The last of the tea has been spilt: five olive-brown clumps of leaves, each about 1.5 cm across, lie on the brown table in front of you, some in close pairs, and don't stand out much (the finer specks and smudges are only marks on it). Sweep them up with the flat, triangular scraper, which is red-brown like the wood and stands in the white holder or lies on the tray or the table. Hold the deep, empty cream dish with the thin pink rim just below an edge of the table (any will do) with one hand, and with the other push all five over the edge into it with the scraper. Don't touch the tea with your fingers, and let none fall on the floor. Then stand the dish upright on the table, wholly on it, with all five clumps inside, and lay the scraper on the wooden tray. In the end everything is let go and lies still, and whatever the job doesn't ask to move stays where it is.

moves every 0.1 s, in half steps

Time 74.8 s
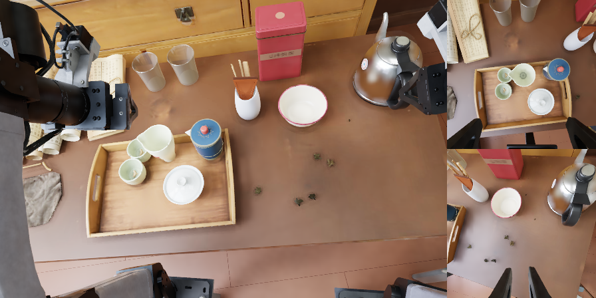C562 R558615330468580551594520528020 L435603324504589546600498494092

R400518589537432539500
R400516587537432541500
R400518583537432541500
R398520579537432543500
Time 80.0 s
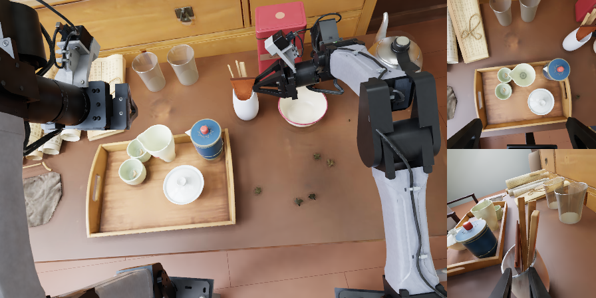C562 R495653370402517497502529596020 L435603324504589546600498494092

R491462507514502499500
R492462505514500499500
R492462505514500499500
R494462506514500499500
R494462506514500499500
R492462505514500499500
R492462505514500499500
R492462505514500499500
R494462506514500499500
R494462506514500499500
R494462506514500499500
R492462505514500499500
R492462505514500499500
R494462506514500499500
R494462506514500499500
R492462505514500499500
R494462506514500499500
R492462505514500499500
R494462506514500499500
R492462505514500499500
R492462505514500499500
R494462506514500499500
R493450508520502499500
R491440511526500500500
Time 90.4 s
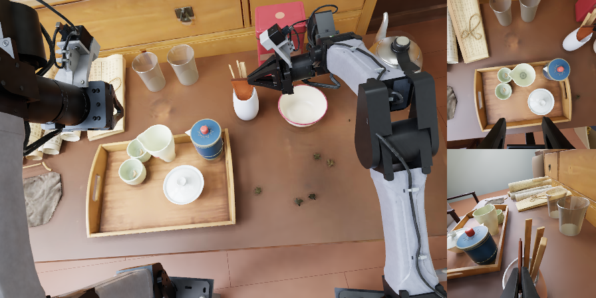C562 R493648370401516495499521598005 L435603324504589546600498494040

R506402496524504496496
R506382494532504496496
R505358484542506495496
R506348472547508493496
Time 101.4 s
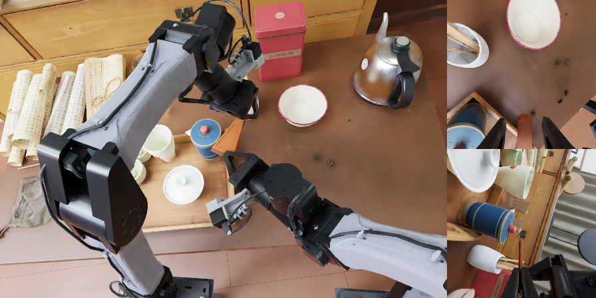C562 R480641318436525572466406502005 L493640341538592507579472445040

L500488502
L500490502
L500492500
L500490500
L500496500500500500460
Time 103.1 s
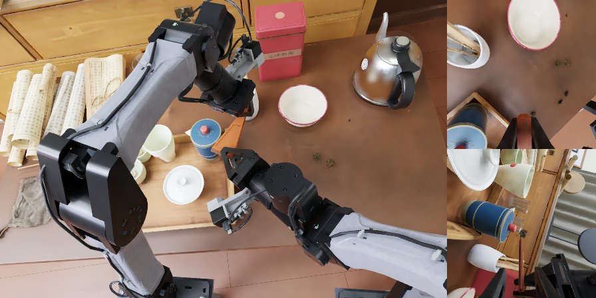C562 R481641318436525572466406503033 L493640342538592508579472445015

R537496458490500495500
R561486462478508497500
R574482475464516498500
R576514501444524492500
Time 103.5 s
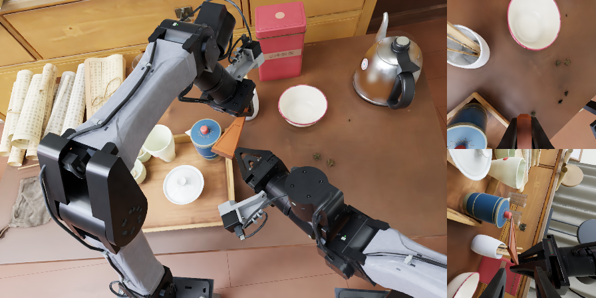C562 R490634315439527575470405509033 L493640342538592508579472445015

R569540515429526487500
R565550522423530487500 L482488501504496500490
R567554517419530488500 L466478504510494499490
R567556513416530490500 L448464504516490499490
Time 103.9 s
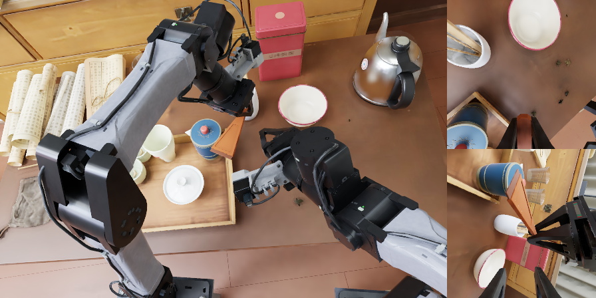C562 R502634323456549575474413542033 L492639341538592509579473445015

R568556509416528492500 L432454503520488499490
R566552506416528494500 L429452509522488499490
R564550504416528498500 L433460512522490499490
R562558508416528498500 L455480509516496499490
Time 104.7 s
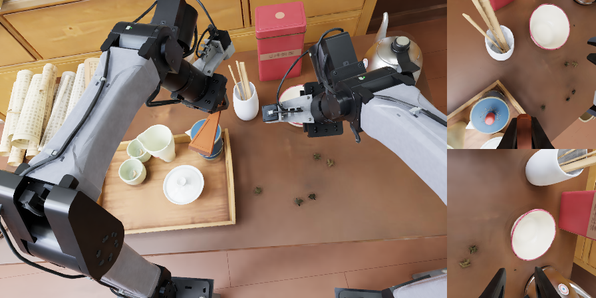C562 R525648343482589543499456590033 L481631342537591521583478449015

R526582528460510497500 L491500509506500498490
R509554509472502500500 L493500510506500498490
R499528492480498501500 L493500508506500498490
R493506482486496503500 L493500508506500498490
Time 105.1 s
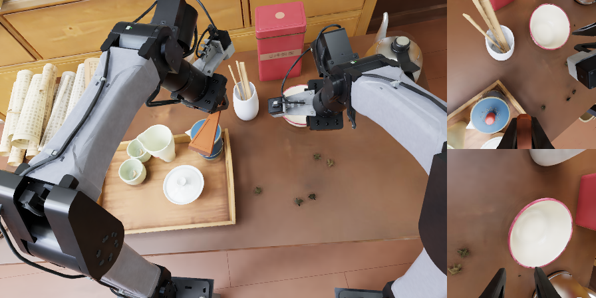C562 R528657348486592536502464593033 L481631342537591521583478449015

R491500479486496503500 L493500508506500498490
R492502477486496503500 L493500508506500498490
R492502477486496503500 L493500508506500498490
R492504477486496503500 L493498508506500498490
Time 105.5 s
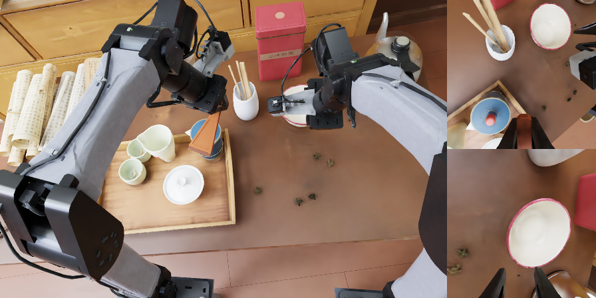C562 R528657348486592536502464593033 L480632342537591521583478449015

R492504477486496503500 L495494508
R492504477486496503500 L498494504
R492504477486496503500 L500496502
R492504477486496503500 L500496500
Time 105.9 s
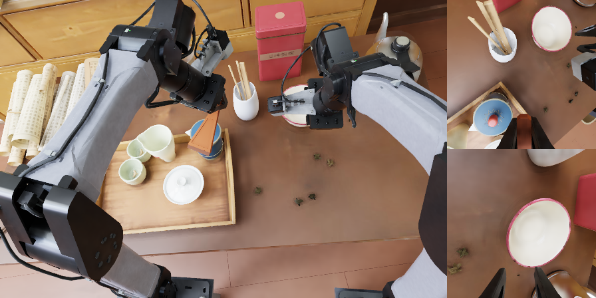C562 R528656348485592536502464593033 L480631343537590523583479448015

R492506477486496503500 L498496500
R493510478486496503500
R495512480488498501500
R495510484490498501500
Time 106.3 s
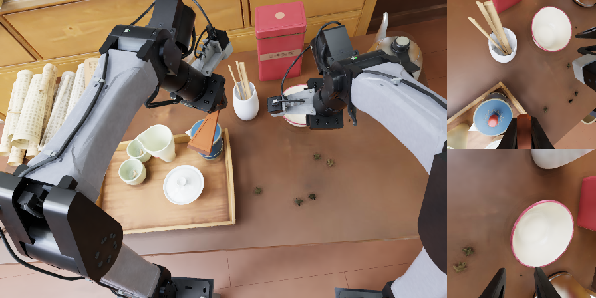C562 R528656347485593533502467594033 L480631343537590523583479448015

R495508486492498501500
R495508488494498502500
R495508488494498502500
R495508488494498502500
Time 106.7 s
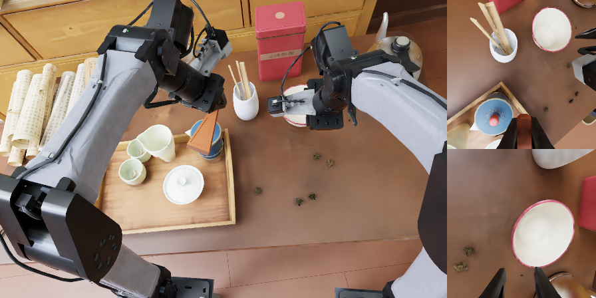C562 R528656347484593533502467594033 L479631343537590523583479448015

R495508488494498502500
R495508488494498502500
R495508488494498502500
R497508488494498500500
R499508490494498500500
R498506494
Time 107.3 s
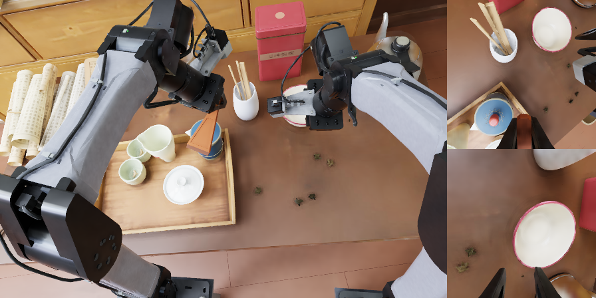C562 R527656346484593532502468595033 L479631343537590523583479448015

R500506496
R498504498
hold
hold
R492528503
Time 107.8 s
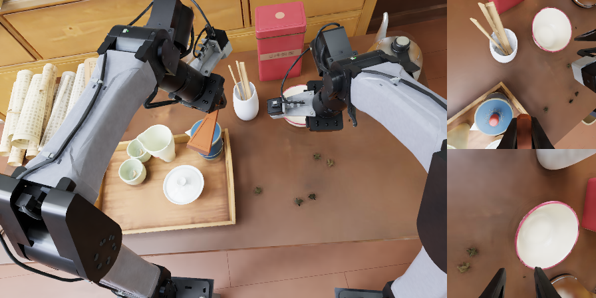C562 R527657346484594531502469595033 L479631343537590523583479448015

R486554505
R486558505
R485560509
R483550517506500500500
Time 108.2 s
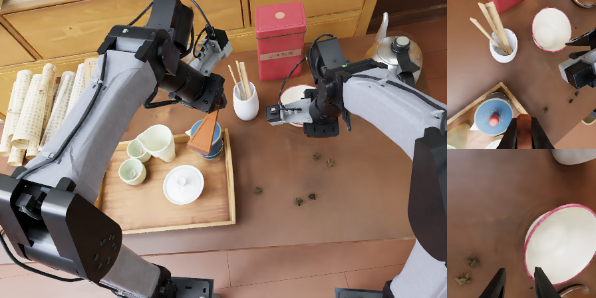C562 R526665346485595527502473596033 L479631343537590523583479448015

R485542519508500501500
R487540517508500501500
R489534515508500501500
R489530513506500500500
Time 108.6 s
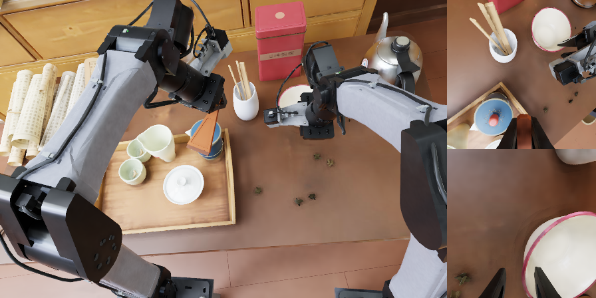C562 R525670348484595528502472596033 L480631343537590523583479448015

R489530513
R489528511
R491522509
R495508508
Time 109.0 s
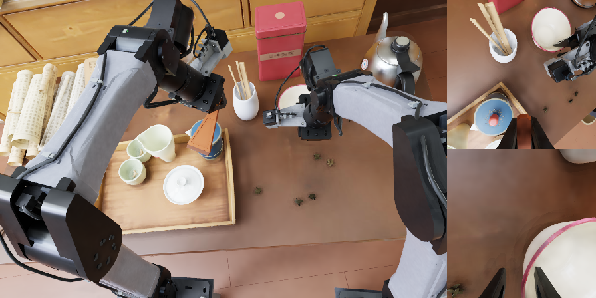C562 R525673349484595528502472596033 L480631343537590523583479448015

R498498506
R498498506
R498498506
R498498506
R498498506
R498498506
R498498506
R498498506
hold
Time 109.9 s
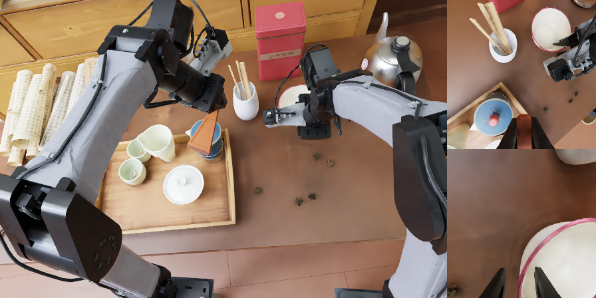C562 R524673350484594529502471596033 L480631343537590523583479448015

hold
hold
hold
hold
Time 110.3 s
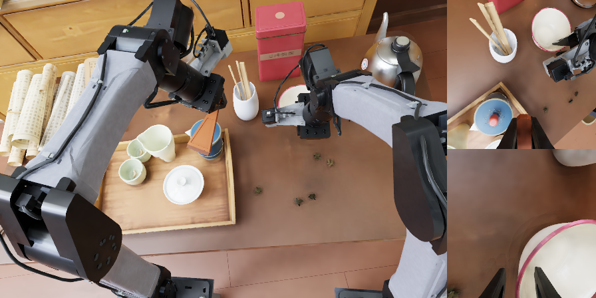C562 R524672350484594530502470595033 L480631343537590523583479448015

R502502496
R504500498
R502498498
R502496500
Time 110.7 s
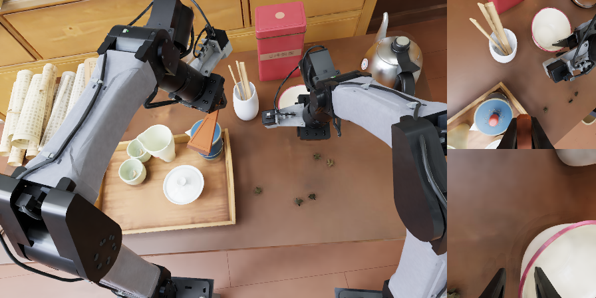C562 R524673349484594529502471596033 L480631343537590523583479448015

R502498500
R504496500502500498467
R502496500502500498467
R502496500500500498487
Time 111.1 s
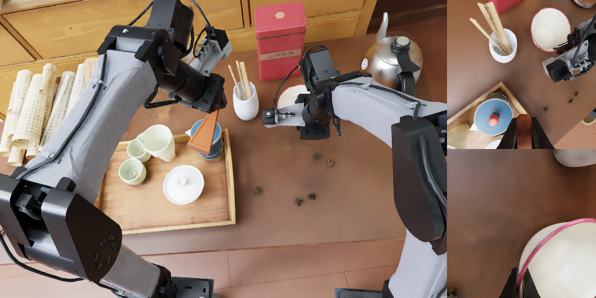C562 R524673350483594530502470595006 L480631343537590523583479448015

R504498496498500498495
R504498496498500498495
R504498496498500498495
R504498496
R504498496
R504498496
R504498496
R505468480498500496495
R506436464496500494495
R502408438496500494495
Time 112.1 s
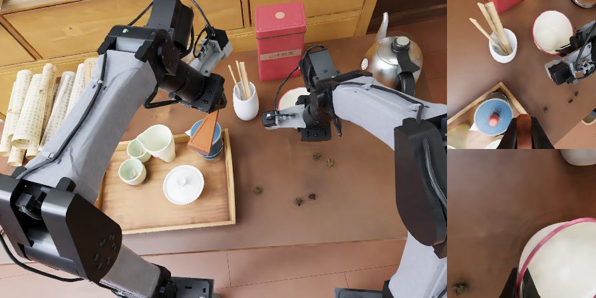C562 R524671346485595527501473596006 L480631343537590523583479448015

R495386422
R487406399506502498495
R487446371
R488488347498502498495
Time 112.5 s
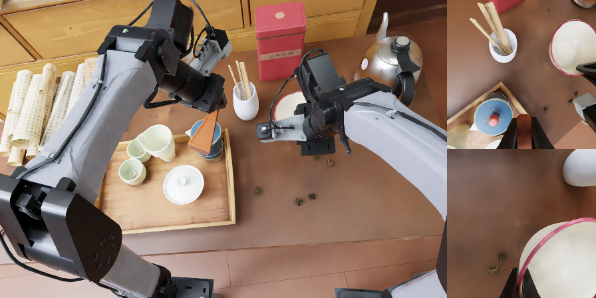C562 R521657333484594530499469595006 L480631343537590523583479448015

R492502345496504496495
R492498355
R489492365506506500495
R489492369508508501495
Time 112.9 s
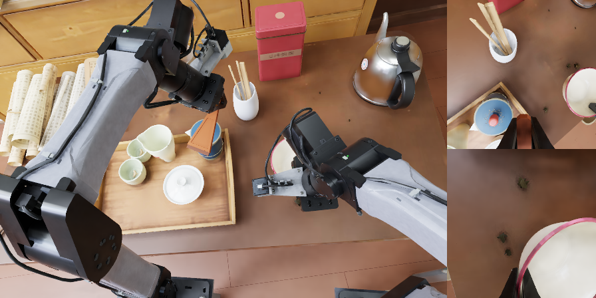C562 R517659303484595526493473596006 L480631343537590523583479448015

R491496369506510500495
R493498371506512498495 L532506500504498502490
R497500371504514498495 L564514498510498503490
R499502374504516498495 L607530495516496505490
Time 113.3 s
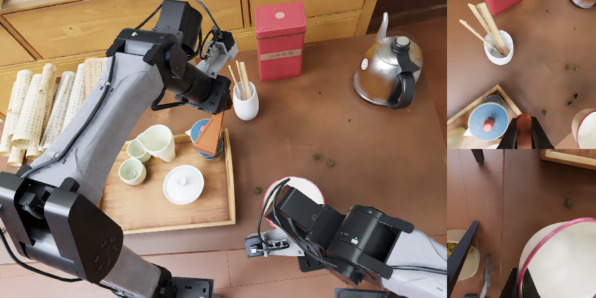C562 R513659278482595526487471595006 L485633342537590524582480447015

R502502378506520496495 L637540495522494507490
R492504381508524503495 L646536504528490506490
R480506386507526509495 L645530514534486504490
R484534411507530509495 L639536523534482504490
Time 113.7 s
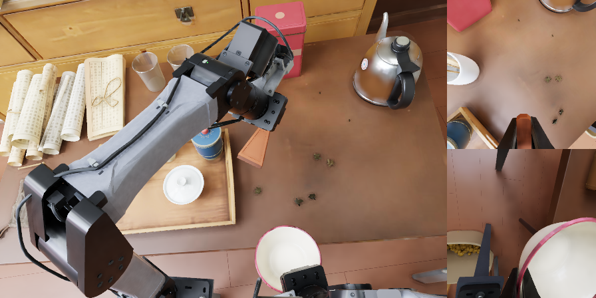C562 R509659256480595525481471594006 L506637337537588530580486442015

R490558435507532509495 L635550525532480504490
R496580474509532509495 L625560526526480504490
R488588497509526515495 L617558526526482502490
R477588508507520517495 L602560527524482500490
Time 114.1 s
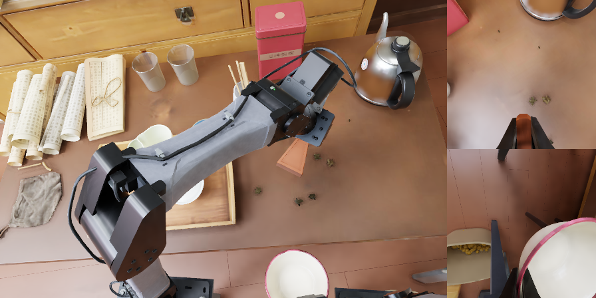C562 R512674247488595528488470595006 L528649335533586540582495442015

R469588510507514520495 L598556527522484497490
R463586508507508520495 L584548526520486497490
R461588507507506520495 L573544523518490497490
R458580501503504520495 L549524521516490497490
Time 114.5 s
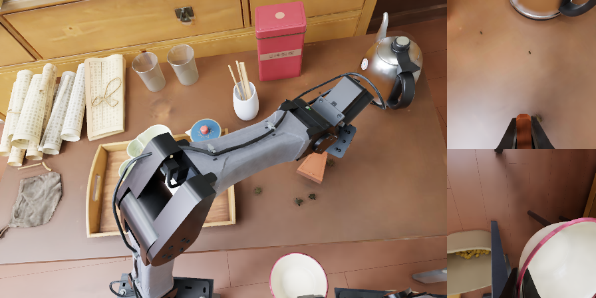C562 R513690247490595529490470595006 L538659335531584544583498444015

R454576497499504522495 L535506520514492497490
R454544497499504522495 L525496520512492497490
R458518499501504520495 L521494517512494497490
R464500500501504518495 L521496515510494499490
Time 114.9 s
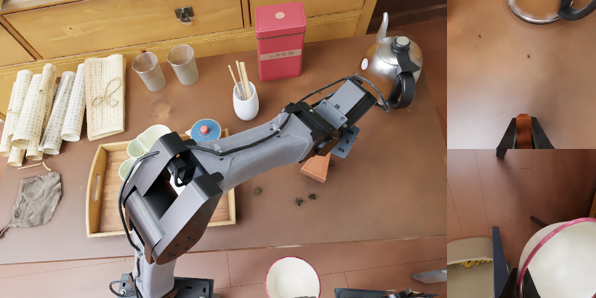C562 R510698246486595528492470595006 L539659336532583546583499445015

R478500505501504512495 L519498513510494499490
R485500507503504508495 L517500513508494501490
R491500507504504506495 L517500513508494501490
R493500508504504504495 L517500511508494501490
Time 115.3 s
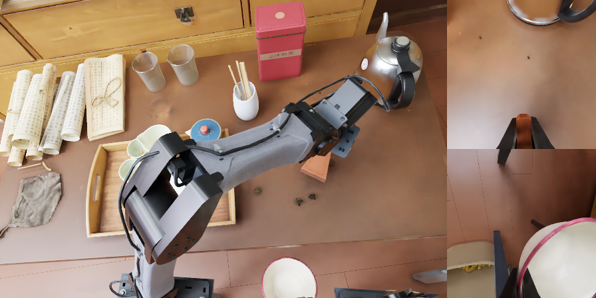C562 R508698246483595528493471595006 L539659336532583546583499445015

R495500508504504504495 L517500511508494501490
R495500508504504504495 L517500511508494501490
R495500510504504504495 L517500511508494501490
R495500510504504504495 L517500511508494501490
R495500508504504504495 L515502509506496500490
R495500508504504504495 L513502509506496500490
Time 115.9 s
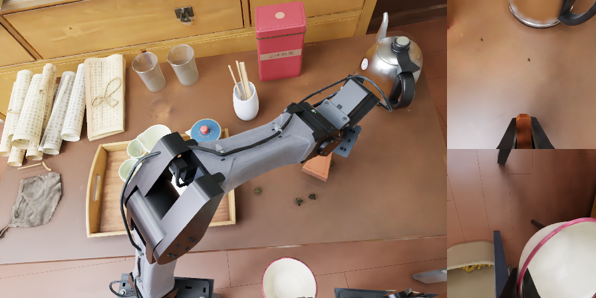C562 R508698246483595528493471595006 L540658337531582548584500446015

R495500508504504504495 L513504509
R495500508504504504495 L513504509
R495500508504504504495 L514504507
R495500510504504504495 L514504507
R495500508504504504495 L514504507
R495500508504504504495 L514504507
R497500508504504502495 L514504507
R497500510 L512502505
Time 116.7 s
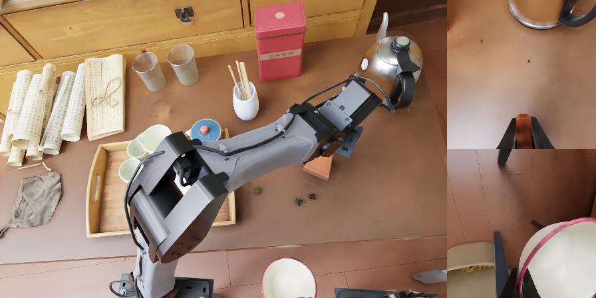C562 R508698246483595528494471595006 L541659337531581549584500446015

R497500510 L508500505
R497500508 L502498504
R497500508 L502496504
R497500508
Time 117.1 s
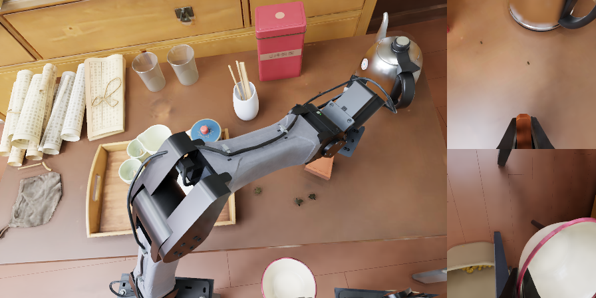C562 R508698246483595528494471596006 L541659338531581550585501447015

R497500508
R497500508
R497500508
R497500510
R497500510
R497500508
R498500506
R498500506
R497500508
R492500528504502504495
R489500545504502504495
R488498557506500504495
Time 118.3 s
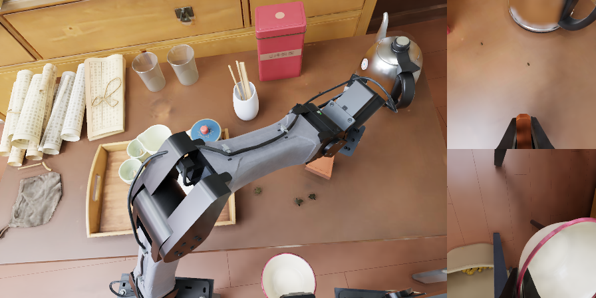C562 R508698249483594528497471596006 L542659338531581550585501447015

R487496551504494504495
R483494537504490504495
R482492529502490506495
R483492521502490506495
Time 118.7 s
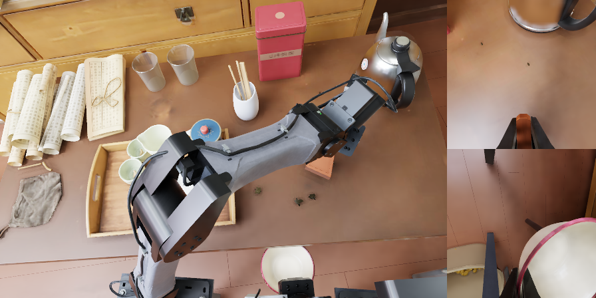C562 R508698256484594531498469595006 L542659338531581550585501447015

R485492519500492506495
R485494517500492506495
R483492517497492508495
R483492513497492508495
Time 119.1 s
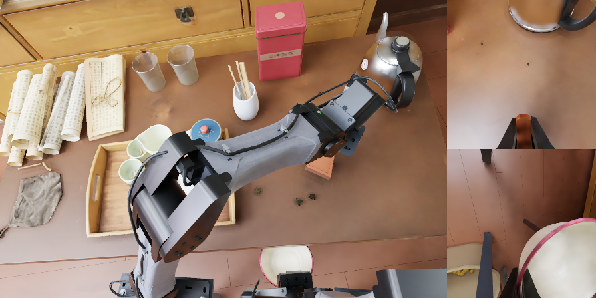C562 R507698260484594531497468595006 L542659338531581550585501447015

R488494505498494506495
R488496497498494504495
R490496495498494504495
R490496495498494504495
R490496497498496504495
R490496497498496504495
R490496497498496504495
R490496495498496504495
R490496495498494504495
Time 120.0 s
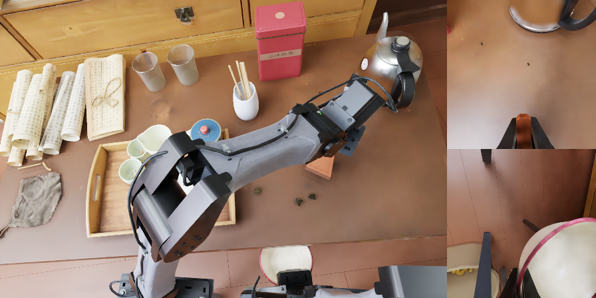C562 R507698260484594530496469595006 L542659338531581550585501447015

R490496497498496504495
R490496497
R490496497
R490496497
R490496497
R490496499
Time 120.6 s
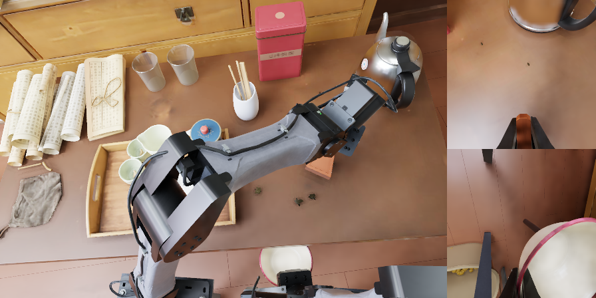C562 R507698260484594530495469595006 L542659338531581550585501447015

R490496499
R490494499
R490494499
R490494499
R492496499
R492496501
R492496501
R492496501
R492496499
R492496501
R492496501
R492496501
R492496501 L489528487498500502490
R492496501 L480556475496502504490
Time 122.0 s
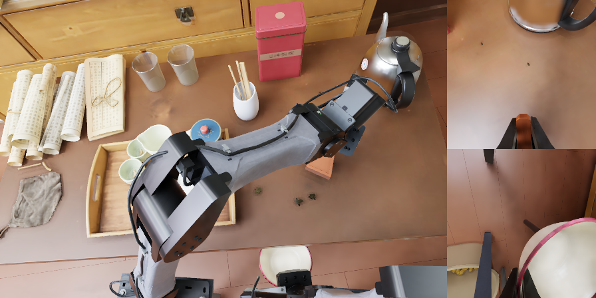C562 R507698260484594529494470595006 L542659338531581550585501447015

R492496501 L476564470
R494496502 L480560471
R496498502 L494526476502502494490
L497506478505500490490
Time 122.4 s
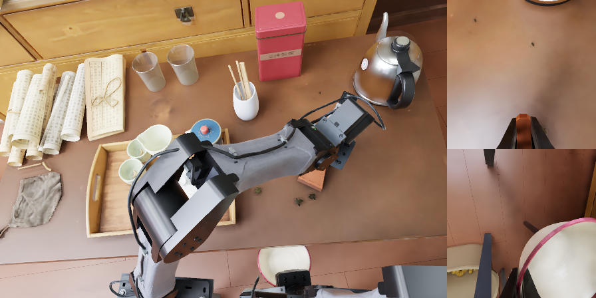C562 R506698259482594529494470595006 L538668334528583549585502447015

L486498465505500492490
L475496450502500494490
L462502433
L457502427
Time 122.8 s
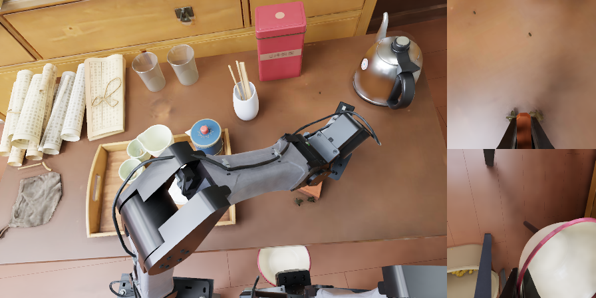C562 R506698260482594529494470595006 L535669328530581550584502446015

L451498429
L450494433500496496490
L444496432500492498490
L440498434500490500490
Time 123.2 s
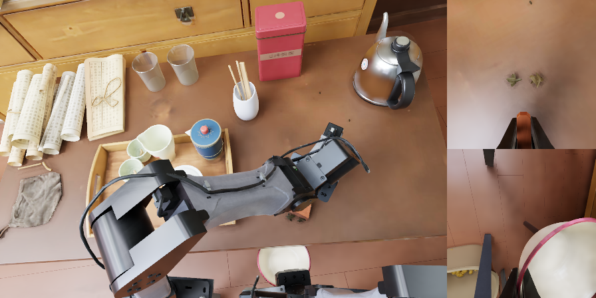C562 R506698260482594529495470595006 L528670317528583549585502447015

L432500433498486504490
L424502433497482508490
L420500436499478508490
L418500438500474506490
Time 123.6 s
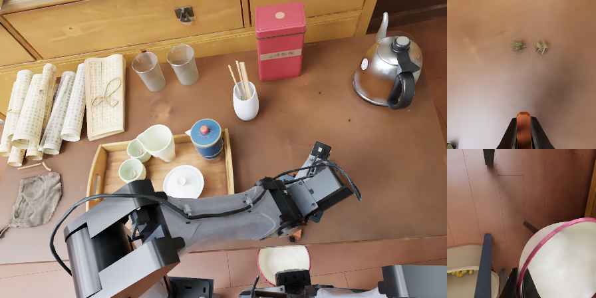C562 R506698260482594529495470595006 L521671307524583550588503453015

L424498443502474504490
L429498447502476504490
L437498452504482504490
L443498456504486506490
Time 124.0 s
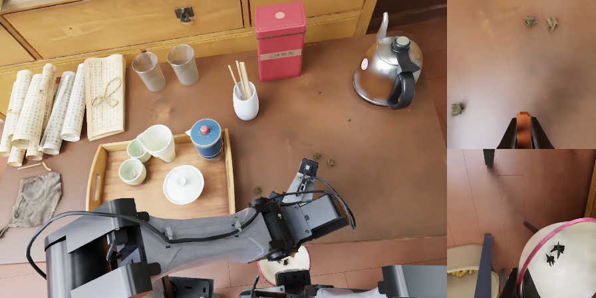C562 R506698260482594529495470595006 L515671299520583552592503460015

L462480473502492502490
L481460489502494498490
L493440512
L506424526502498496490
